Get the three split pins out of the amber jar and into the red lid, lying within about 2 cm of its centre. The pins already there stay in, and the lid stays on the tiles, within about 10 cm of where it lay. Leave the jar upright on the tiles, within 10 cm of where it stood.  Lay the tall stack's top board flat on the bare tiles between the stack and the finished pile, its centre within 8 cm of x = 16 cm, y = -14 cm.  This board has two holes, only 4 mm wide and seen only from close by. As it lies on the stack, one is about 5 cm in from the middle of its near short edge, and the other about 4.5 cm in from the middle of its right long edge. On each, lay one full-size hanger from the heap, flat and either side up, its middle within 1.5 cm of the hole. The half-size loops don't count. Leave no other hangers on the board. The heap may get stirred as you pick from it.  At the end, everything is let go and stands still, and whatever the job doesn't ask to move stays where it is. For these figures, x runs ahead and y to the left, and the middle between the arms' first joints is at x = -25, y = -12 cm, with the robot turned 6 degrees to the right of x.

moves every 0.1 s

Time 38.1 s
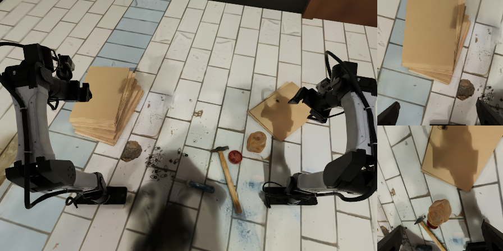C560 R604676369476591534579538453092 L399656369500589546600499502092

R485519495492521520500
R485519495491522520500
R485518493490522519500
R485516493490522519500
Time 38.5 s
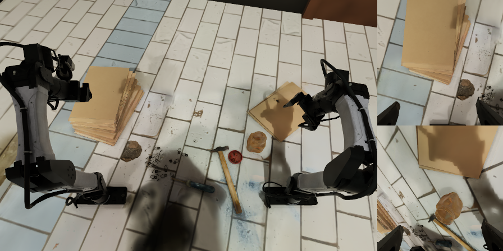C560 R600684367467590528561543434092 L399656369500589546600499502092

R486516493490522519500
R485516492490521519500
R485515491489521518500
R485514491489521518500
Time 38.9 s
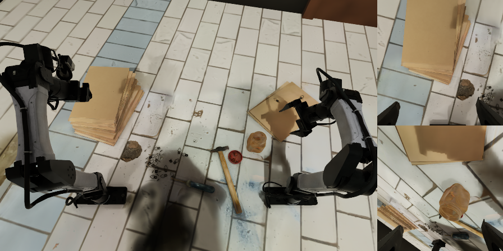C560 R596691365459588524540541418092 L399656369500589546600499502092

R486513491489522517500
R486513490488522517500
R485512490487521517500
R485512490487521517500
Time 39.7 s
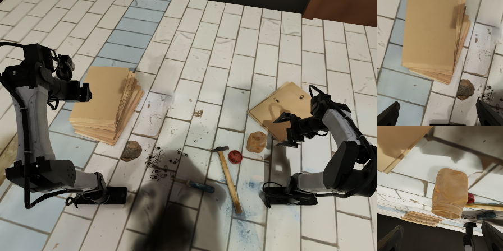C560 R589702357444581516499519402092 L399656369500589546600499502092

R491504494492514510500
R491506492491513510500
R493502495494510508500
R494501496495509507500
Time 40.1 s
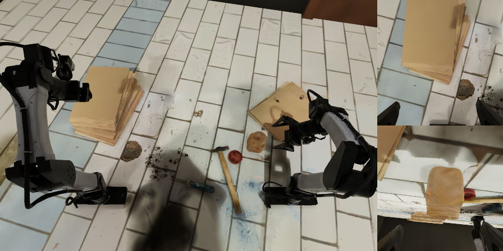C560 R587704355440579515488510401092 L399656369500589546600499502092

R494501497496509507500
R494502495495509507500
R494502495495509508500
R494502495495509508500
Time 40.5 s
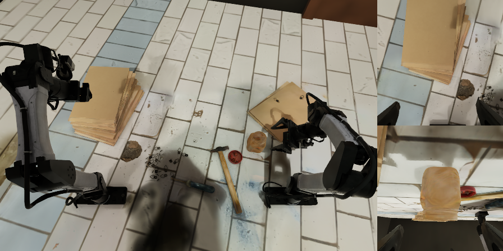C560 R585706354438577514481503402092 L399656369500589546600499502092

R495501497496507506500
R496498499498506505500
R498497500499504503500
R498497499500503503500
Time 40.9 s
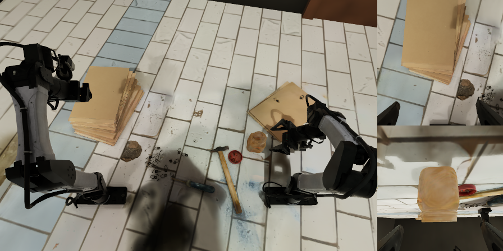C560 R585707353436576514477500403092 L399656369500589546600499502092

R498497499500502502500
R498497499500502502500
R499498500
hold
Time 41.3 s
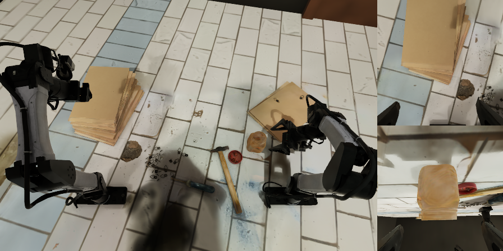C560 R584706353436575515476499403092 L399656369500589546600499502092

hold
hold
hold
R492509502
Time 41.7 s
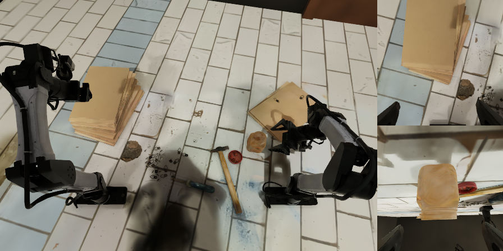C560 R584707354435575516475500403092 L399656369500589546600499502092

R485518505
R478523504
R475525502496501501500
R476527502495502501500
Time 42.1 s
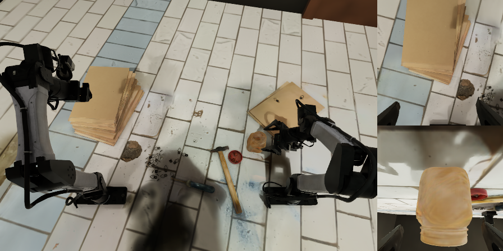C560 R578713357435574520477506403092 L399656369500589546600499502092

R476529501493502501500
R485522498492502500495
R493514496492502500495
R499507498495502498492
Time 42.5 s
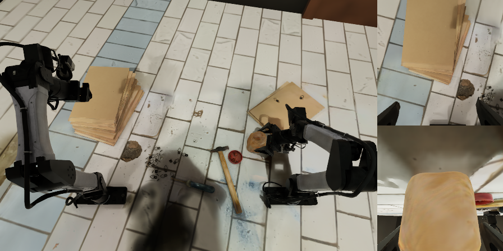C560 R573718357434573518475501403087 L399656369500589546600499502092

R499506499497500498492
R500506499498500498492
R500506499498499498492
R500505499498499498492
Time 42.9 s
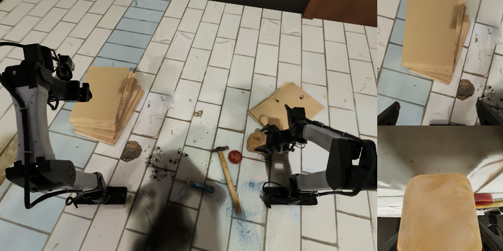C560 R573719356434573517474499403075 L399656369500589546600499502092

R500503499499499498492
R501501500500500498492
R501500501500500499492
R501500501500500499495
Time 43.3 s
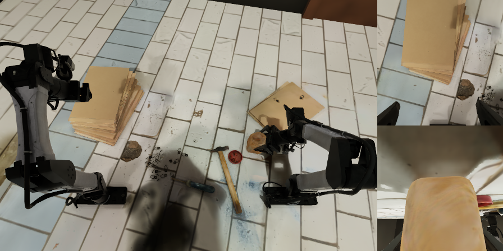C560 R573719356435574516475499403070 L399656369500589546600499502092

R500500501501500499495
R501491501503496493506
R501482500505492487500
R503481504508489482500
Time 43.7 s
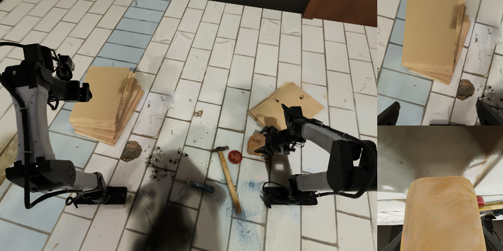C560 R572718354440579511479498402070 L399656369500589546600499502092

R504482511513488480500
R505487511513487479500
R506490508512487478500
R507491509513487478500
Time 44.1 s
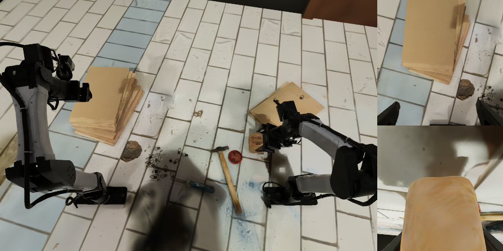C560 R572716354455589511495510401070 L399656369500589546600499502092

R507491510513487478500
R508491510513487478500
R507491510512487478500
R507492510512487478500
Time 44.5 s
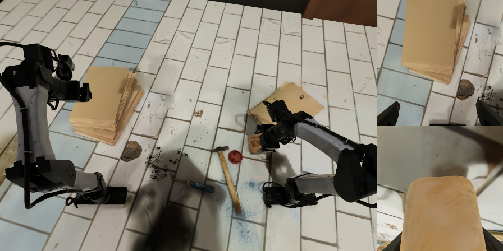C560 R573716354474596513512517402070 L399656369500589546600499502092

R507492511512487478500
R508493511512487478500
R508493511512487478500
R508494510511487477500
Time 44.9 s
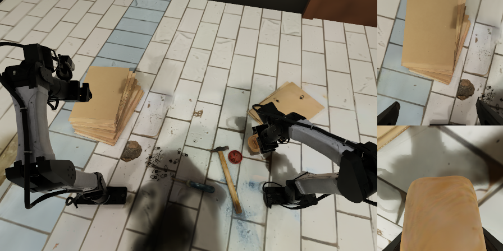C560 R573716354491597521531522407070 L399656369500589546600499502092

R507495510511487477500
R507496510511487477500
R508496511511488477500
R508498511510488477500
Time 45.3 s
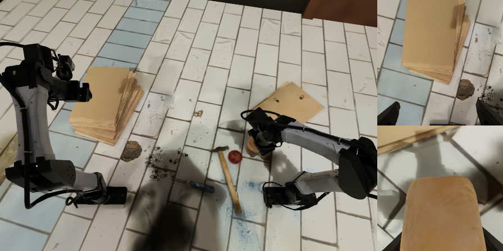C560 R574717354509595529548521415070 L399656369500589546600499502092

R508499510510488477500
R507500510510487477500
R507501508510487477500
R509503506510487476500
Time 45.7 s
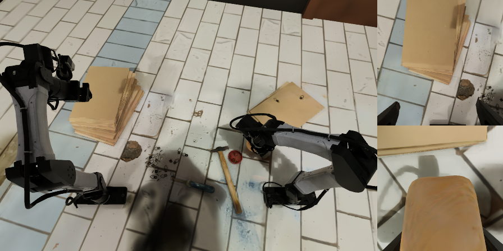C560 R574718356523589540564517425070 L399656369500589546600499502092

R510504505509487475500
R510505505509487475500
R510507506509488476500
R510504505508491482500
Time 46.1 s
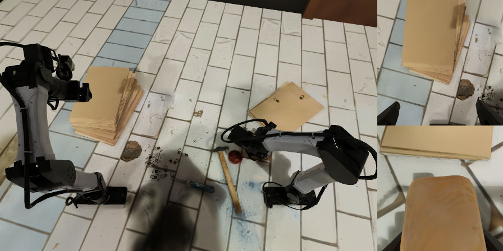C560 R574722356534579551576509435070 L399656369500589546600499502092

R509503504506494485500
R507502504505495488500
R506505504504495489500
R507506503504495489500
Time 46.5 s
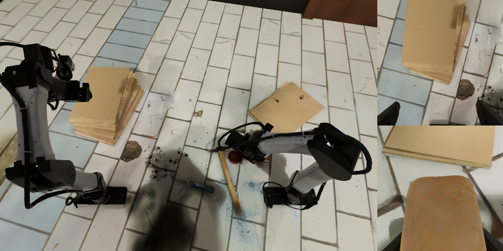C560 R575723357539573557580504440070 L399656369500589546600499502092

R506506502503495489500
R506505501502496491500
R506504500501497494500
R506503498499498495500
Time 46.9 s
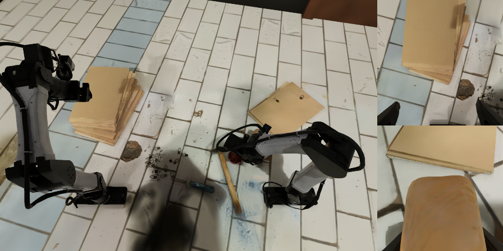C560 R575724358541568561581503442070 L399656369500589546600499502092

R505503498498498496500
R504503498498499497500
R504503498498499497500
R504503498498499497500
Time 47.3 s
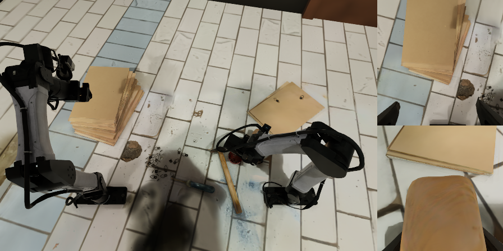C560 R576724358542567561582501443070 L399656369500589546600499502092

R504503498
R503503498
R502503498
R501503498
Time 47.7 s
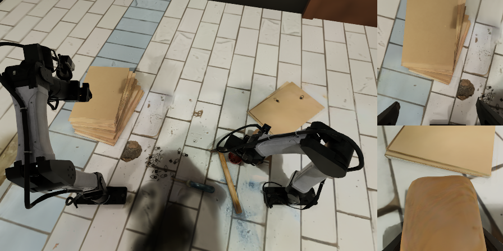C560 R576724358543566561582499443070 L399656369500589546600499502092

R500503498
R500503498
R500503498
R500503498
R500502498499500501518
R500502498499500501518
R498499501501500501511
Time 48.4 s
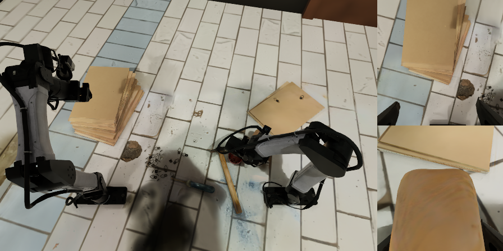C560 R577726356543569559582497443087 L399656369500589546600499502092

R497494505503500501500
R497494505503500501500
R497494505503500501500
R497494505497500505500
R497495506491500509500
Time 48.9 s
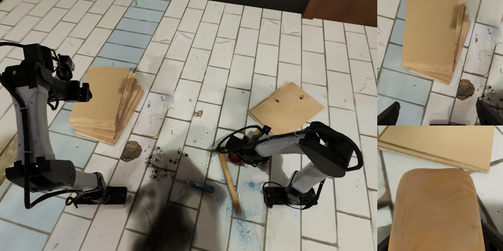C560 R578726356542570557582497443087 L399656369500589546600499502092

R496496505486500514500
R494497504483499516500
R493499502481498517500
R492499501480497517500
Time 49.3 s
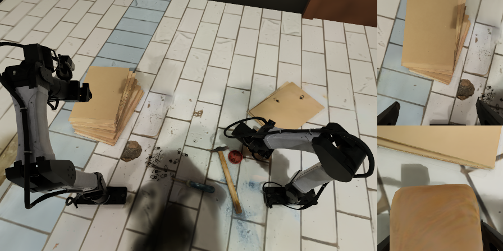C560 R579726358534584543581497441087 L399656369500589546600499502092

R490499500480496518500
R489498501480496519500
R488497501481496519500
R488497501481497520500
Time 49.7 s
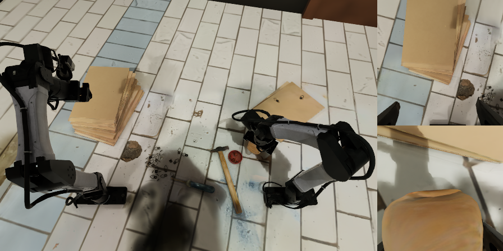C560 R579726358521595524581497441087 L399656369500589546600499502092

R488498501481497519500
R489500500480497519500
R489500501481496520500
R489499501481497520500
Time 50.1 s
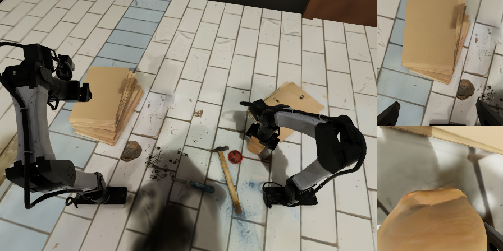C560 R579726358507600502581496441087 L399656369500589546600499502092

R488498502488497516495
R488498502494497511495
R490496502498498507492
R493497502499499505492
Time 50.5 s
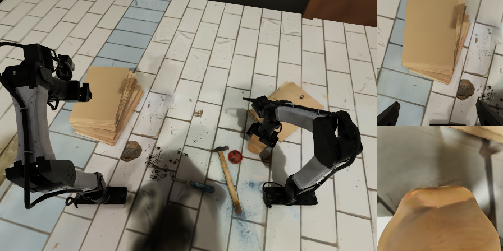C560 R578726358499600495583498444079 L399656369500589546600499502092

R495497503499500504492
R496497502499500503492
R497498502499500502492
R498499501500500502492
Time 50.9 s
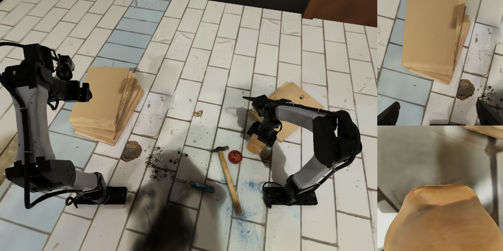C560 R577726358497600494583499444070 L399656369500589546600499502092

R499500501500500501492
R499500500500500501495
R499500500500500500495
R492485500502497499506
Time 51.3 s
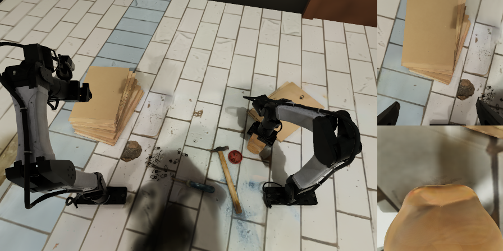C560 R577725358497600493583499444070 L399656369500589546600499502092

R484470499505494497500
R474473501509490496500
R470480503513489496500
R477490502512492495500
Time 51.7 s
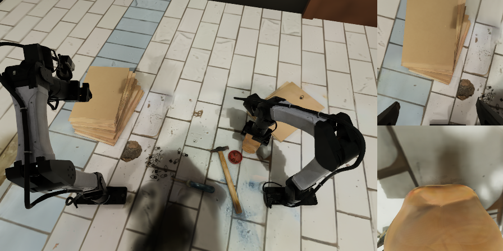C560 R568720356498600496589500455070 L399656369500589546600499502092

R488494503510497495500
R491493505510498495500
R492493504509498495500
R490493504509497496500
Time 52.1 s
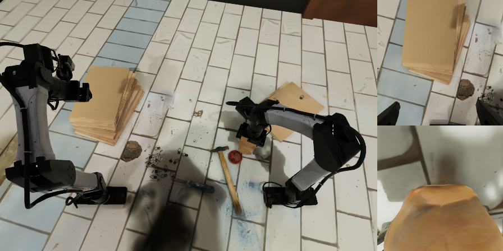C560 R564720355502600501592499461070 L399656369500589546600499502092

R491493506509498497500
R492493506509498497500
R492494506509498497500
R492494506509498497500
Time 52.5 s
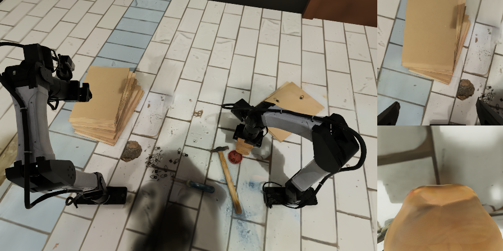C560 R561719355503600505594499465070 L399656369500589546600499502092

R493494506508498497500
R496494506507500497500
R498495506506501498500
R500496506505502498500
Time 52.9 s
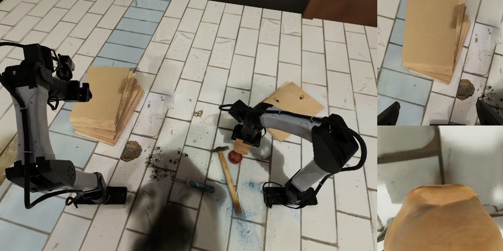C560 R559719355504600507594499467070 L399656369500589546600499502092

R500496506505502498500
R500496505505501498500
R500496505505501498500
R500497504504501499500
